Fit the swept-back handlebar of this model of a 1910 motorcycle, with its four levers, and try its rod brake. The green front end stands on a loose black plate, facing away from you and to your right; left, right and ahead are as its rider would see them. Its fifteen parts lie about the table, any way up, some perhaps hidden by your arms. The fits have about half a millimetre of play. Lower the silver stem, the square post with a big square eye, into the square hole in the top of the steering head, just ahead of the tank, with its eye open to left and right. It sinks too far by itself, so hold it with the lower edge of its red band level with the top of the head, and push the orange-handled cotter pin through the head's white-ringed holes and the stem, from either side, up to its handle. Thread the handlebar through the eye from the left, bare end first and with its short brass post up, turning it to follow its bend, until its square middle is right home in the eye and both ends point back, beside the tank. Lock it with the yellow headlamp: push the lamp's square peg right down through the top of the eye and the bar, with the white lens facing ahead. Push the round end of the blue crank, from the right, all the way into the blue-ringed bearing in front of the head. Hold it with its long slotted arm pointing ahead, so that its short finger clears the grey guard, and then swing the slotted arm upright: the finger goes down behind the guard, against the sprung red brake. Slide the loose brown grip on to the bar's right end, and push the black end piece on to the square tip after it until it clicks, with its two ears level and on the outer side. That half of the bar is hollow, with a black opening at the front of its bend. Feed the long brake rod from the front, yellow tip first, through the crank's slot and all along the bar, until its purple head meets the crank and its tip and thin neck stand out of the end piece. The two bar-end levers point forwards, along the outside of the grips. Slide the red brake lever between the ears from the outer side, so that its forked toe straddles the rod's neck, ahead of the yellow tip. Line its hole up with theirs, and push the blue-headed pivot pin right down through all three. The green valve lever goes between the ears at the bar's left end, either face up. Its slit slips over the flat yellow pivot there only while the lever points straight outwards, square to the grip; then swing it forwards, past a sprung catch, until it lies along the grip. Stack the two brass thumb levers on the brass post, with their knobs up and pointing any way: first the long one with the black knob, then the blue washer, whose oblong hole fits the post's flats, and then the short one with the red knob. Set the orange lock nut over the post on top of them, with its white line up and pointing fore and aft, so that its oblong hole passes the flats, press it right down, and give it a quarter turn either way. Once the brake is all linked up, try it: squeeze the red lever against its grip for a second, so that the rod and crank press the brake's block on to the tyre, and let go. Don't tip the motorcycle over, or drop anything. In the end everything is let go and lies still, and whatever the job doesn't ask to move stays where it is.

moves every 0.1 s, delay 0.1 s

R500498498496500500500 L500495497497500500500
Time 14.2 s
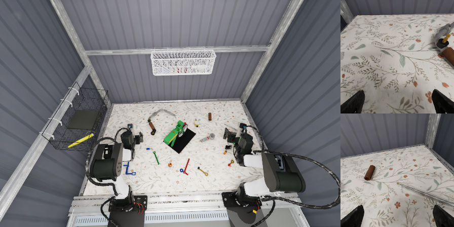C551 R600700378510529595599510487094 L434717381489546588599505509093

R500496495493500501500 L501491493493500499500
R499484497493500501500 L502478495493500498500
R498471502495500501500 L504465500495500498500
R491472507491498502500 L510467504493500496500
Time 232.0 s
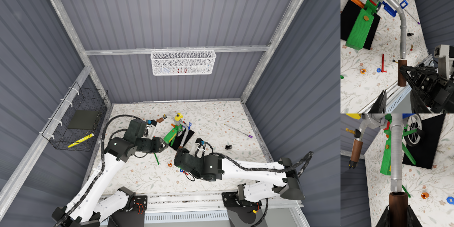C551 R510674330467561572568568474023 L493659326571564530571436469034

R499497503
R499497503500500503490
R499497503
R499497503
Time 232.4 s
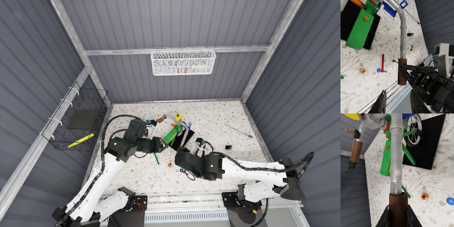C551 R510673330467561572568568473023 L493659326571564530571436469034

R499497503
R499497503
R500497503
R500498502
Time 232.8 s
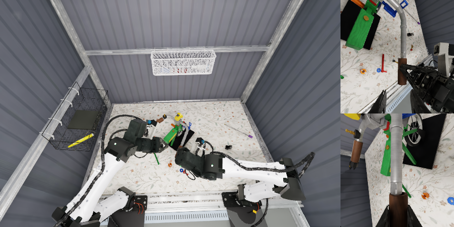C551 R510673330466561572567569473023 L493659326571564530571436469034

R500498502
R500498502
R500498502
R500498501
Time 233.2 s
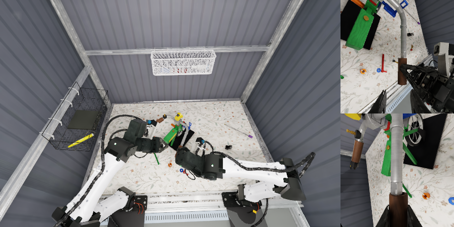C551 R510673331465560572567570473023 L493659326571564530571436469034

R500499501
R500499501
R500499502
R501499501
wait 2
R500499499
R500499497500502500490
R498499494
R497499492
R497499492
R496499492500500499490
R495499491
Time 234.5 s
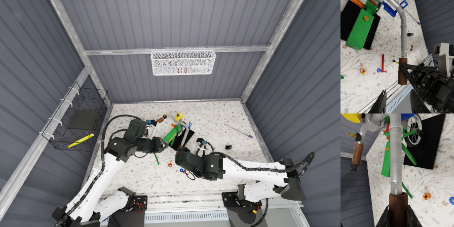C551 R510673331467560573565570472023 L493659326571564530571436469034

R494500491
R494500491
R494501491
R494501491
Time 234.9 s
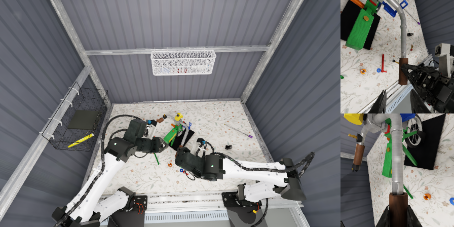C551 R510673330467559574565571472023 L493659326571564530571436469034

R494501491
R494501491
R496502493
R499503496
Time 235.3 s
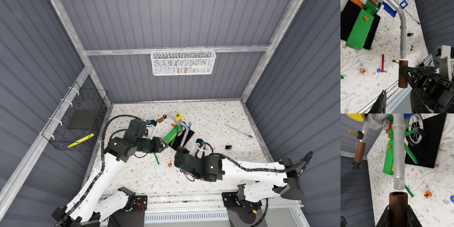C551 R509672329466560573566570473023 L493659326571564530571436469034

R500502498
hold
hold
hold
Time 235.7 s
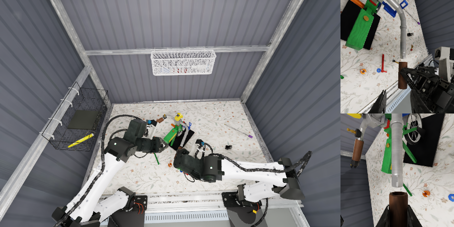C551 R509673328467560572566570472023 L493659326571564530571436469034

hold
R500500502
R500500504499499500490
R501499505
R500499505
R500499505
R500499505
R500499504
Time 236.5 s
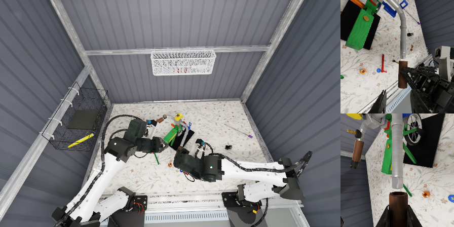C551 R509673329467561573567569472023 L493659326571564530571436469034

R500499504
R500499504
R500498505
R500498505
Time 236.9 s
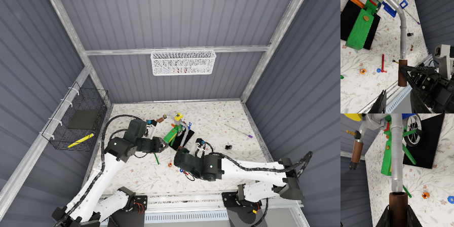C551 R510673330468561573567569472023 L493659326571564530571436469034

R500498505
R500498504
R500498503
R500498503
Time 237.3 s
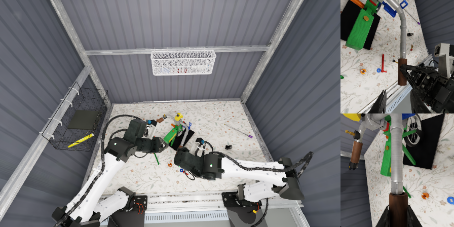C551 R510673330468561572568568472023 L493659326571564530571436469034

R500498503
R500497503
R500498502
hold
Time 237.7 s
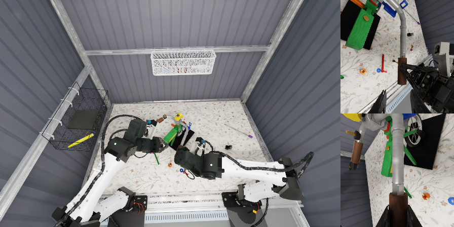C551 R510673331467561572567569472023 L493659326571564530571436469034

hold
hold
hold
hold
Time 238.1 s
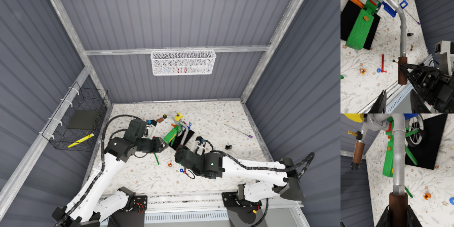C551 R510672331466561571566570473023 L493659326571564530571436469034

R501502499
R501502499
R501502500
hold
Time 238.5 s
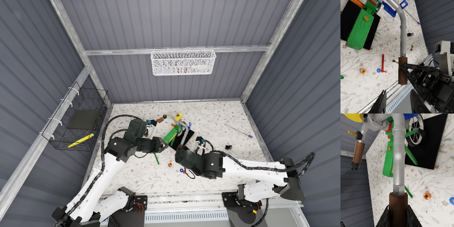C551 R510672331466561571567569473023 L493659326571564530571436469034

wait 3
R501500502
R501500504499501500490
R502499506
R502499507
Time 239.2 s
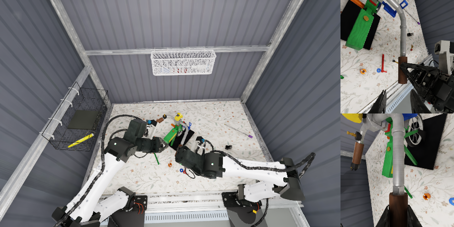C551 R510673332466561571566569472023 L493659326571564530571436469034

R502499507
R502498507
R501499505
R500499502
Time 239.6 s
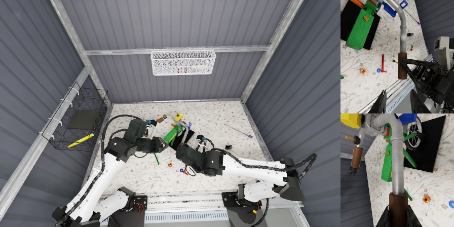C551 R511672334467562571566569471023 L493659326571564530571436469034

hold
hold
hold
R500499503500500500509
R502499505500499499500
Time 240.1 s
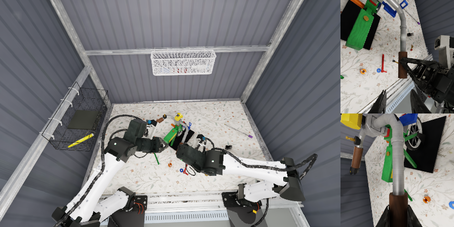C551 R511672334467562571567569471023 L493659326571564530571436469034

R503499507
R503499508
R503499507
R502499507
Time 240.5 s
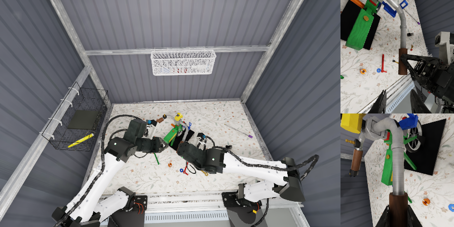C551 R512672337467562571567568472023 L493659326571564530571436469034

R503499508
R503499508501500500500
R503499506
R501499503
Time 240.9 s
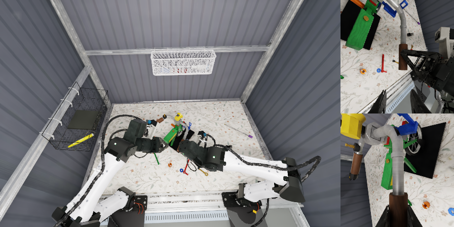C551 R514672339467562571567568472023 L493659326571564530571436469034

hold
hold
hold
R501499503
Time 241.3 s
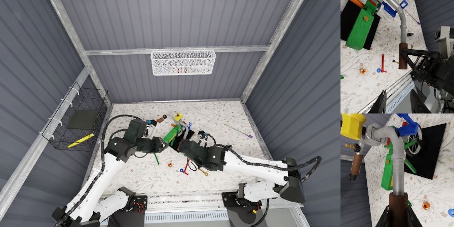C551 R514672340467562571567568472023 L493659326571564530571436469034

R501500504499499500500
R502499506
R503499507
R503499507
R502499507
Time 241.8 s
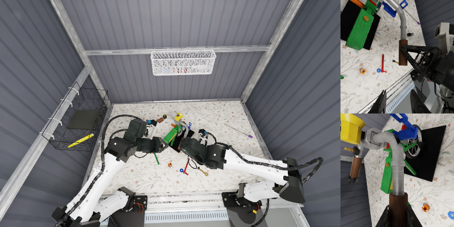C551 R515672342467562571568568472023 L493659326571564530571436469034

R502499506
R503499507
R502499505
R501499503
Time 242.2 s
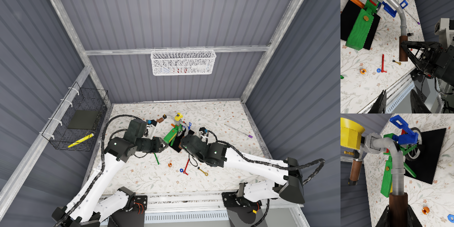C551 R516672344467563571568568472023 L493659326571564530571436469034

hold
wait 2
R500499502
R501499504500499500500
R502499506
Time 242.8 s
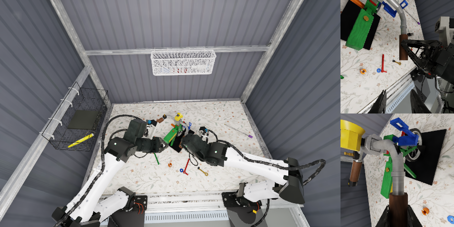C551 R516672345466563570568568472023 L493659326571564530571436469034

R503499507
R502499507
R502499507
R503499508
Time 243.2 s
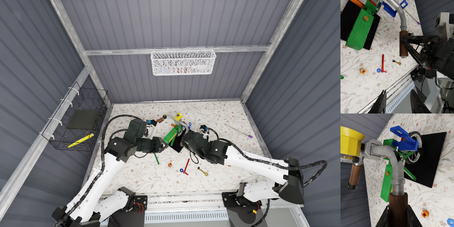C551 R517672347466563570568568472023 L493659326571564530571436469034

R503499508500500500500
R502499506
R501499503
R500499502
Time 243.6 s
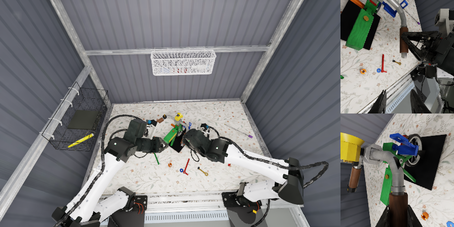C551 R518672349466563570568567472023 L493659326571564530571436469034

hold
hold
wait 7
R500500501501501500527
R500500501501501500527
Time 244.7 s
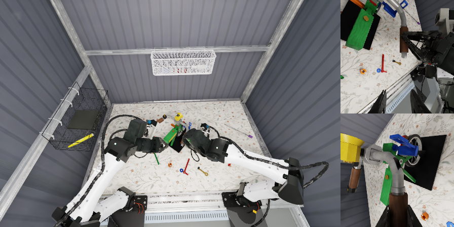C551 R518672349466563570568568472034 L493659326571564530571436469034

R500500500500501500515
hold
R504499495
R507496490499501498500
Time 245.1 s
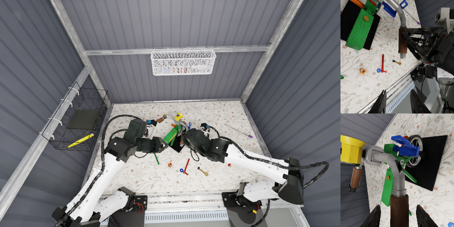C551 R518672350466562570568568472049 L493659326571564530571436469034

R508494486499500497500
R510491484499499496500
R510487484500495495500
R510485486500493493500
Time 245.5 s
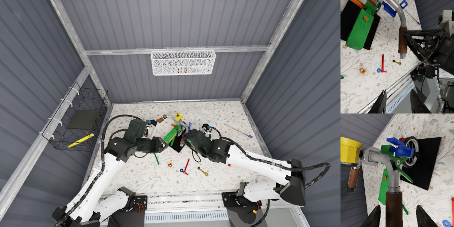C551 R521671347468564570570566472049 L493659326571564530571436469034

R514488494500490489500
R517493501500487485500
R521497506499484481500
R525499509498482479500
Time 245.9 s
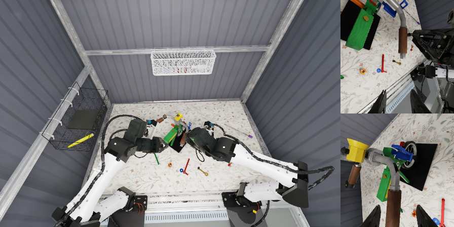C551 R526668349471566569579558478049 L493659326571564530571436469034

R528496509497479478500
R530496509496477477500
R533498508495475477500
R534499507495473477500
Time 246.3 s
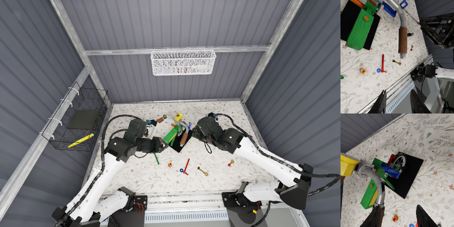C551 R537664356476571566591541489049 L493659326571564530571436469034

R534501504494471478500
R534501502493470479500
R532500500493469481500
R531500498494469483500
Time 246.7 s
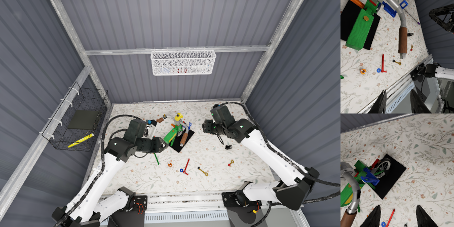C551 R551662361479578560598521506049 L493659326571564530571436469034

R527504496493468486500
R524508496493467487500
R518515496492466490500
R513521496491465492500
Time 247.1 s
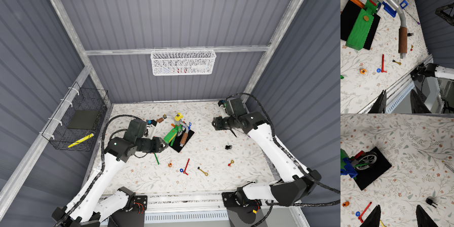C551 R563663364480583552596506528049 L493659326571564530571436469034

R509526495491464495500
R506527496491464497500
R506527495492464501500
R506527494493464503500
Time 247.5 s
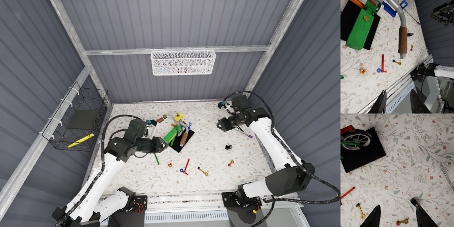C551 R570672366474589538585502552049 L493659326571564530571436469034

R507525493495464507500
R506524493497465509500
R507523492499466512500
R507523491500467513500
